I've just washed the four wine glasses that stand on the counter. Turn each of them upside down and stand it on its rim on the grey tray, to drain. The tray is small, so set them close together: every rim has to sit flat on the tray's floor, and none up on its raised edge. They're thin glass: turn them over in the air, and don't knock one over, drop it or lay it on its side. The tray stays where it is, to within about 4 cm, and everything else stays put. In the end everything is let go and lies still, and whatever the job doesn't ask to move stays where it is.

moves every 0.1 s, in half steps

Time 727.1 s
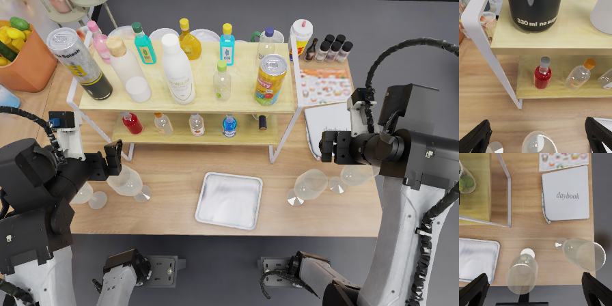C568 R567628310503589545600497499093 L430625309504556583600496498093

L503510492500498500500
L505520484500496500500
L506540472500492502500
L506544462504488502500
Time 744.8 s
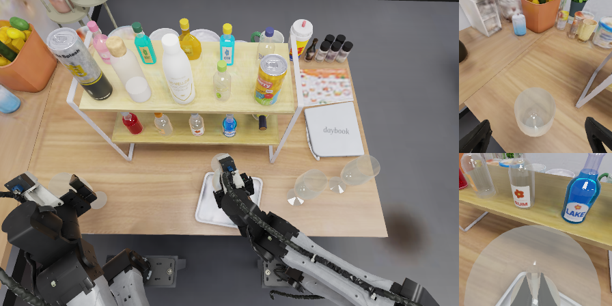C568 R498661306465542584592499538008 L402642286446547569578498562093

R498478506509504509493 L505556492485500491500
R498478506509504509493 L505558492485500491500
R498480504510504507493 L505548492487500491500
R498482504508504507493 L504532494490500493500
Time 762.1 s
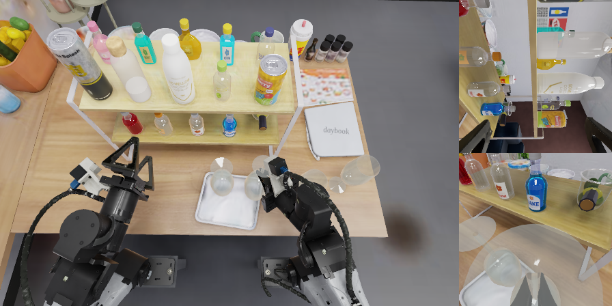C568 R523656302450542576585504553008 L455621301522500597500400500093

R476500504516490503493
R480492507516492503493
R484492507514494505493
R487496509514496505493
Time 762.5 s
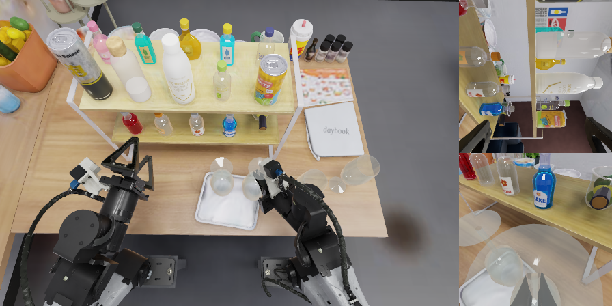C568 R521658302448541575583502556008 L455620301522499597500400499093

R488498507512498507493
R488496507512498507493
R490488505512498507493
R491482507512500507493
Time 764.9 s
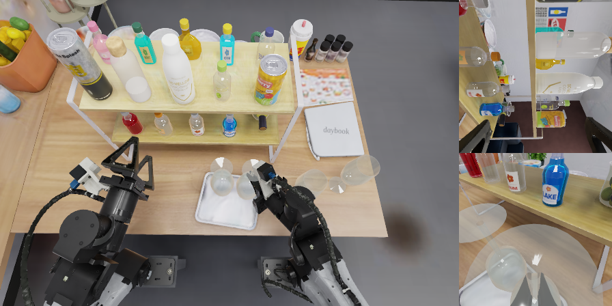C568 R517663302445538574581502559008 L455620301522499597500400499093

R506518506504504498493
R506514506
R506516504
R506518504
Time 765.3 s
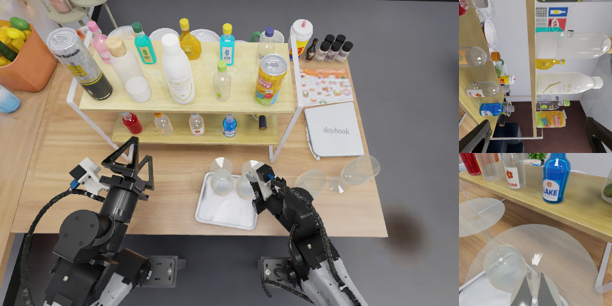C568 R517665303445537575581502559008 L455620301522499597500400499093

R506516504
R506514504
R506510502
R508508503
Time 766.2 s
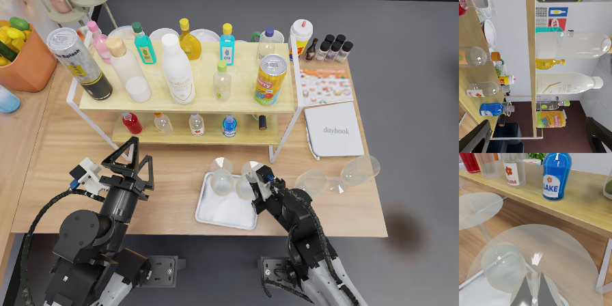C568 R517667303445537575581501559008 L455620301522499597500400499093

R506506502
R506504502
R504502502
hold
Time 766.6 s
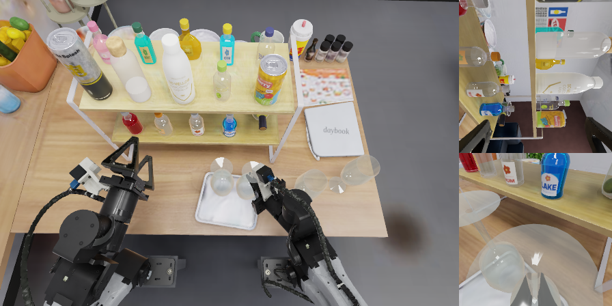C568 R517667303446537576581501558008 L455620301522499597500400499093

hold
hold
hold
R500506500498500500535
R500510500498500500535
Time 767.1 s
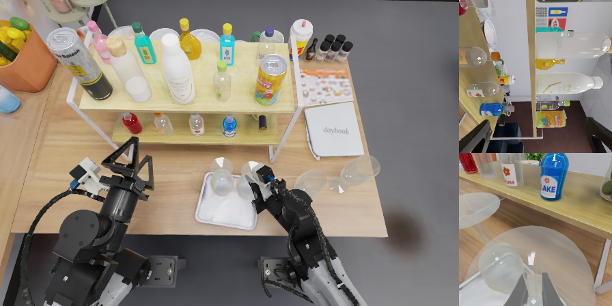C568 R517666303446535576582500558029 L455620301522499597500400499093

R505516492498500500526
R511528485492500497500
R518534473488500495500
R522534465484500495500
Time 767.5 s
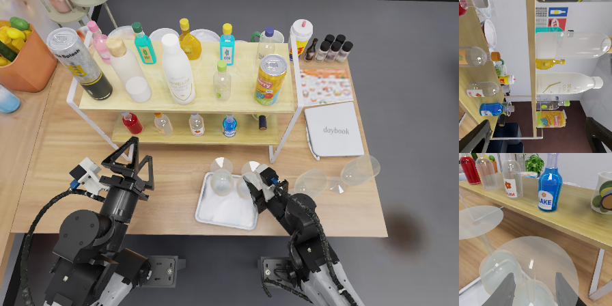C568 R519662303446528579582498557042 L455620301522499597500400499093

R527538454478502493500
R532548446473502490500
R536552444467506488500
R538550444461510487500
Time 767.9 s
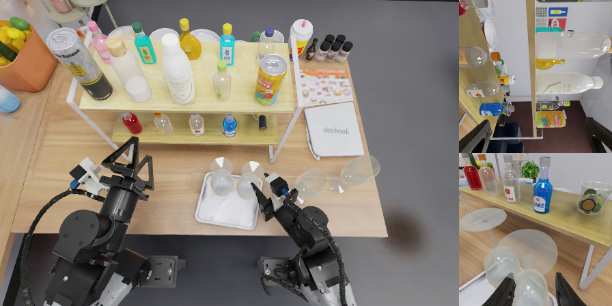C568 R523660297449527582584497554042 L455620301522499597500400499093

R543530449457516487513
R553506453459524487513
R568476470458534491527
R577462483458542493521
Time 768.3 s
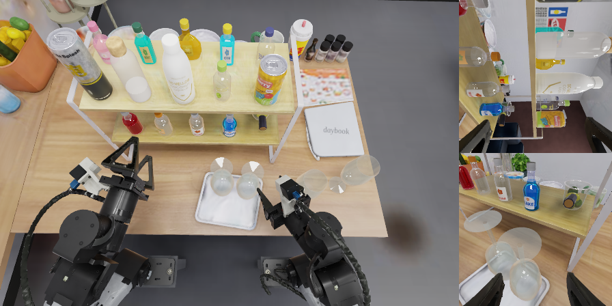C568 R530651293459533585590498544069 L455620301522499597500400499093

R589476494460548495527
R588502498460548495516
R569534494464536496509
R567542490464536498500
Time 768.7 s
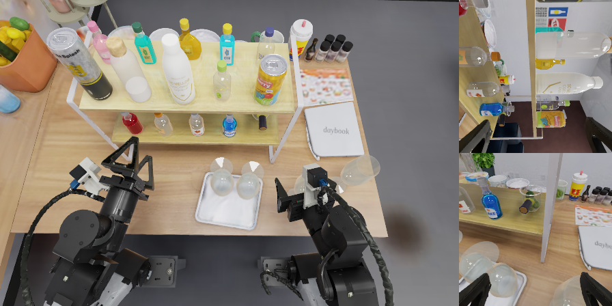C568 R543644295480540589598499522090 L455620301522499597500400499093

R565538490468536500500
R553530489472530502500
R551528489474530502500
R543530487476528502500
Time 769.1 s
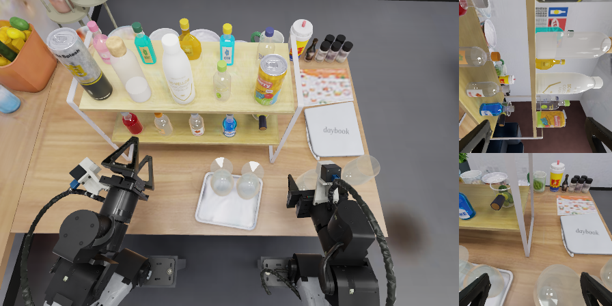C568 R552644296495545589600500506090 L455620301522499597500400499093

R541532487476526502500
R537534486478524503500
R533536486478522505500
R525534486480518505500
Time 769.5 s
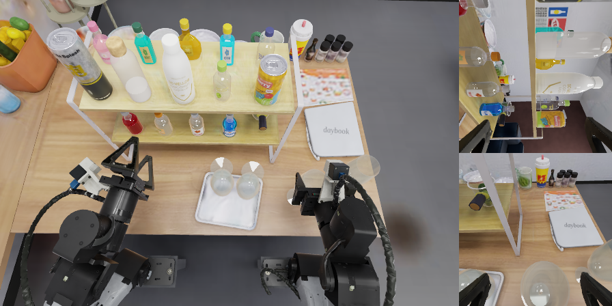C568 R557645296505548588600499495090 L455620301522499597500400499093

R521536485480516505500
R515534485482510505500
R509540485482508505500
R505546486482506505500
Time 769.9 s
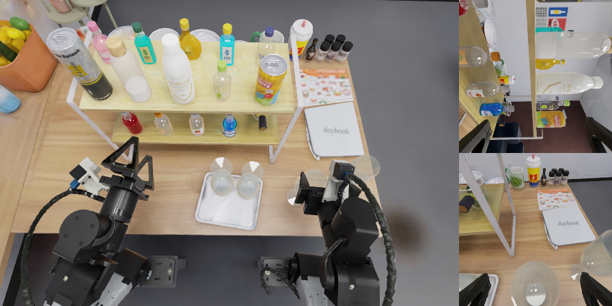C568 R560645296509548587599499490090 L455620301522499597500400499093

R501550488482502505500
R501548488482502505500
R499538488484502505500
R497532488486502505500
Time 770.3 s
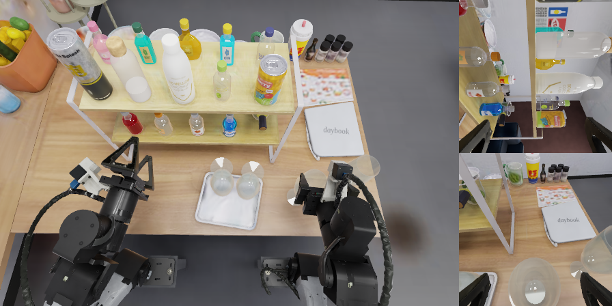C568 R560648296510550586599499489090 L455620301522499597500400499093

R497530488486502505500
R499530488486502505500
R499530488486502503500
R499528490488500503500
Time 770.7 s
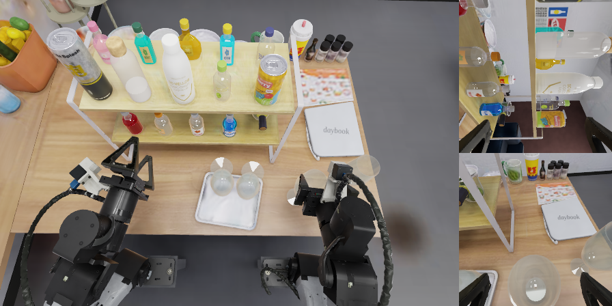C568 R560649296510552585599500488090 L455620301522499597500400499093

R499522492490500501500
R498514496494500502500
R498506498
hold
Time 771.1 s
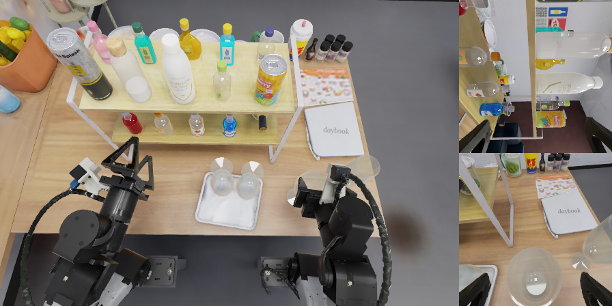C568 R560651295510555583599501488090 L455620301522499597500400499093

hold
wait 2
R500510504
R500520506
R501538508
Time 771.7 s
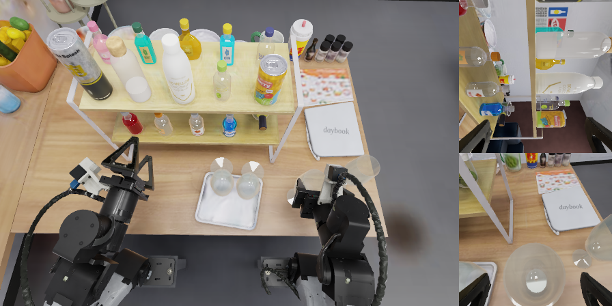C568 R560654295509557582599501488090 L455620301522499597500400499093

R501542512
R501540514510498499500
R501528514512498497500
R501512516514498497500
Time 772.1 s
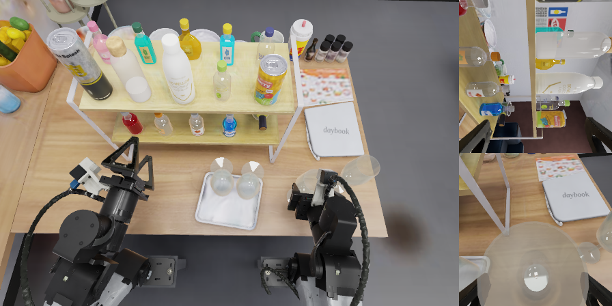C568 R560667295509560579599501488090 L455620301522499597500400499093

R503502516514500497500
R503498514514500497500
R501498512512498499500
R501496512512498497500
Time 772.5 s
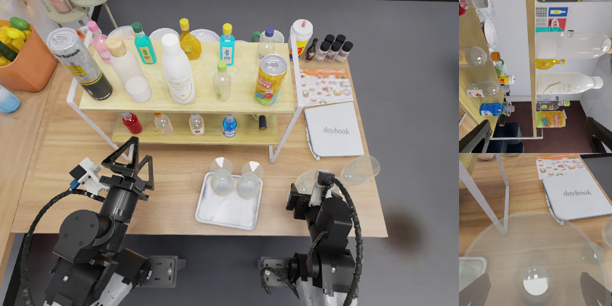C568 R560670296509559580599501488090 L455620301522499597500400499093

R501496510510498497500
R501496510510500497500
R503494510510500499500
R501492510510498499500
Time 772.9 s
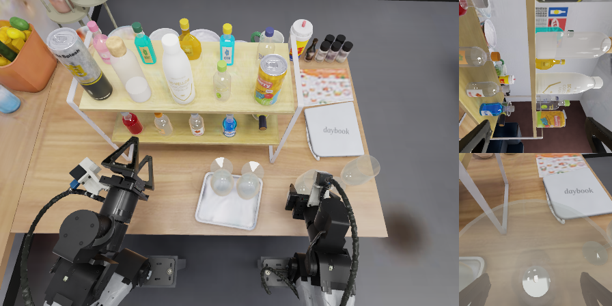C568 R560673296509559580599501488090 L455620301522499597500400499093

R501488510510498499500
R501484508510498497500
R501484508510498499500
R502484506510498499500
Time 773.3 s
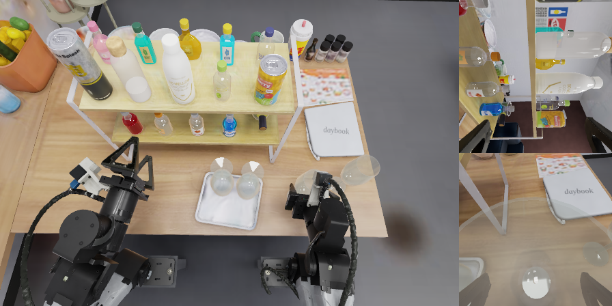C568 R560673297509558581599501488090 L455620301522499597500400499093

R500484506510498499500
R500484506508498497500
R500486506506498498500
R500490504
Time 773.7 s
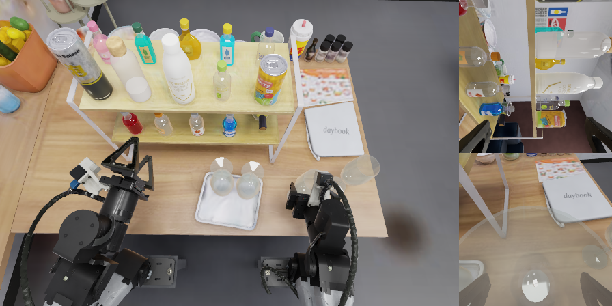C568 R560672297509556582599501489090 L455620301522499597500400499093

R500494502
R500496502
R500496502
hold
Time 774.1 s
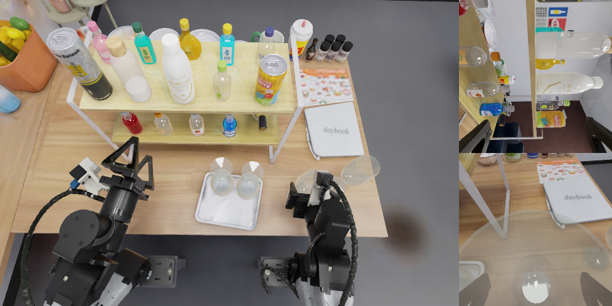C568 R560672297509555583599500489090 L455620301522499597500400499093

hold
hold
R500498500500500500479 L508502501
R500496500500500500479 L516504499500502498500
R500496500500500500488 L522508497500504498500
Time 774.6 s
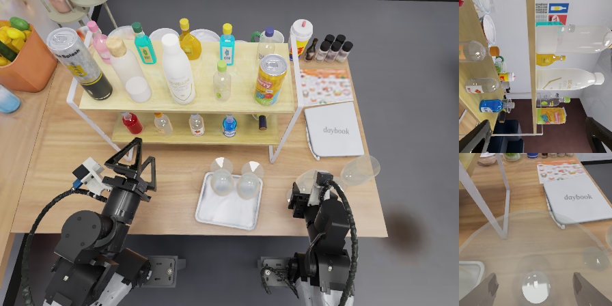C568 R560672297509555583599500489076 L457620300526499597500400499093

R500494500500500500494 L522512499
R500476500502500500494 L522516501500500500500
R500456500502500500494 L522524501
R500428504504502506504 L518528503498498500500
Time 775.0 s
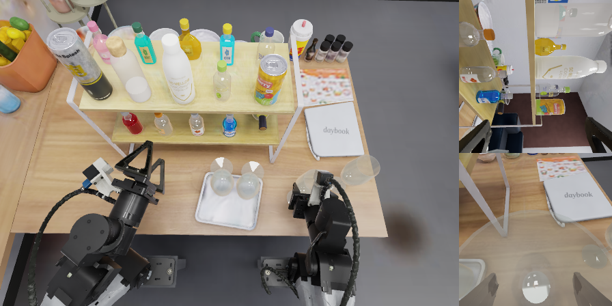C568 R560671297509558581599501489076 L463621299530498595500400498093

R501400510509506511500 L514526501
R501402512513506513500 L508522503498496500500
R499400514515508521500 L508520501
R499404516514512531500 L508522501498496502500
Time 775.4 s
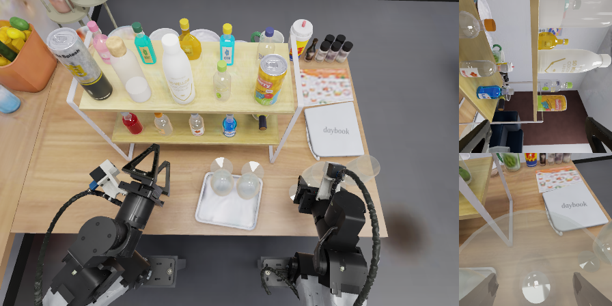C568 R560658298508557582599507486076 L465622298532498595499400498093

R499408516512512533500 L508526501
R497400522515512539500 L510526499498498502500
R494396524517512543500 L510524497
R493414520518508537500 L506522498
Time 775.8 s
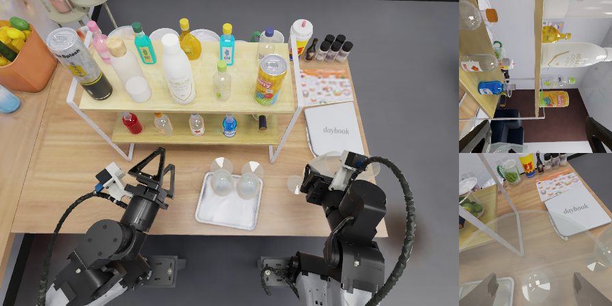C568 R561646301504556583595524479076 L468623297534498594499400498093

R487410519518504537500 L504520498500496500500
R483406517520502537500 L502518500
R481396521520500537500 L502518498500496500500
R469388520522494532500 L502514496
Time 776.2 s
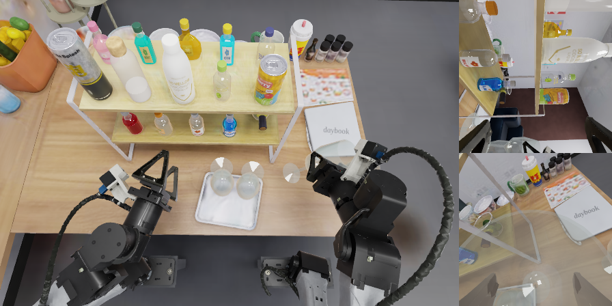C568 R561635304498552585589540478076 L469624296534498594499400498093

R457390513520488525500 L502516496
R449392509521484521500 L502516496500496500500
R458416503517486515500 L500516498
R448424501515486519500 L498516500
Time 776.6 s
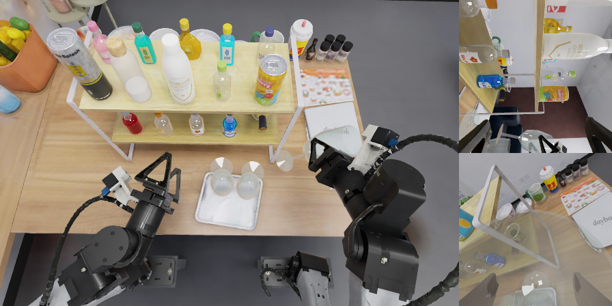C568 R556622306488546588586550485076 L471624295535497594498400497093

R438430498513486523500 L500514498500496500500
R428424499514484527500 L502514498
R430426501514492535500 L506518496
R434432504509498543500 L508518497498498500500
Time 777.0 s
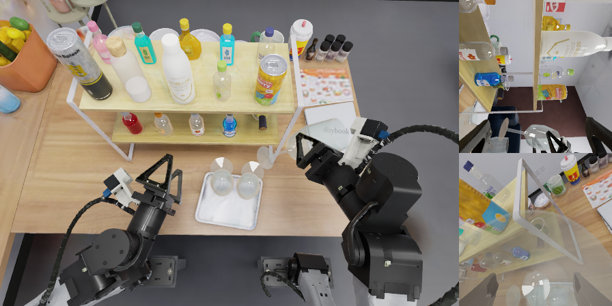C568 R544617306474544586579560494076 L472623294536496593497400497093

R437440508507504551500 L510520499
R443442512506510555500 L510522501
R445446514508514559500 L512524501498496504500
R445448516510514561500 L514526501
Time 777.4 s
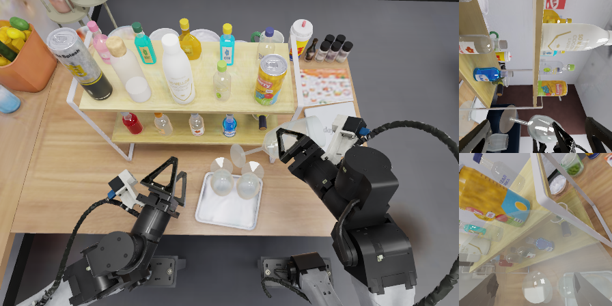C568 R533615307463542583564577490076 L474624293537496593497400497093

R445458518512514563500 L512524501498496504500
R443468518512514565500 L510524501498496504500
R441474514514512565500 L510524501498498504500
R441470512518510567500 L508524501498498504500
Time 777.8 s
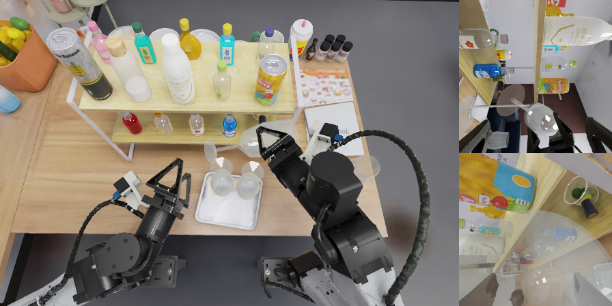C568 R521620309455536582543589485076 L477625292538496593497400497093

R449472507522508568500 L508524503496496506500
R454474501524506566500 L510524501496496506500
R464472496526506560500 L508524501498496506500
R470466492526504556500 L506520500
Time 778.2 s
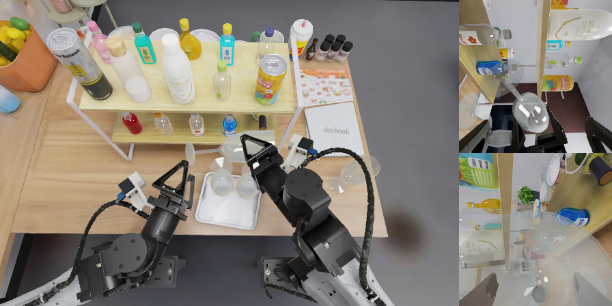C568 R512629308448526582523596484076 L479626292538497592498400498093

R482458493529506548500 L503516508
R488456493527506544500 L505520514
R496452494526506536500 L512522527498498506500
R500454494524504532500 L514520537
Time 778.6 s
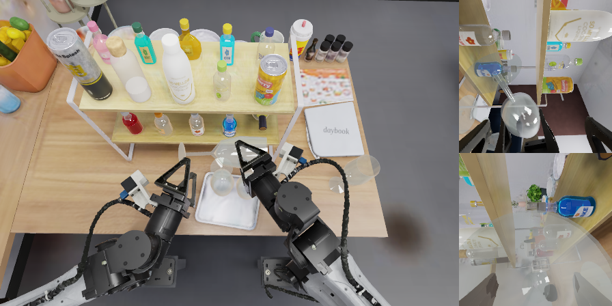C568 R509633307446517582512599488076 L480626294536498593499400498093

R504448494522504526500 L519518543
R506446494521504523500 L523510540
R504444494519504519500 L522500530500506498500
R506448494519504517500 L519490523502506496500
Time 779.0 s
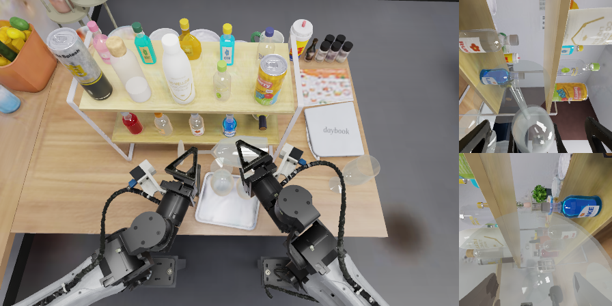C568 R509632307446512583507599490076 L482630301535502594503400501093

R506454494517502515500 L515482519504506494500
R506456494515502515500 L511478519505504492500
R504460496513502513500 L509480517504504494500
R502468498509502511500 L509480515502502494500
